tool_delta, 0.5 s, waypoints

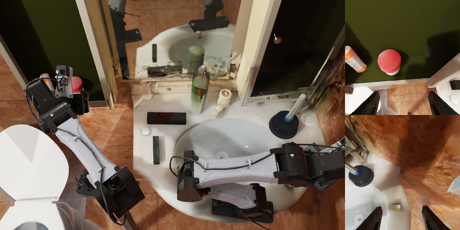R 419 800 309, 62 67 40, 54 0 -84, 58. L -311 814 544, 2 61 80, 100 -1 -2, 70. Camera 1051, 0 87 50, 100 0 0

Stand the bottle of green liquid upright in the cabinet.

R500500500500500500499 L502676488448532522510
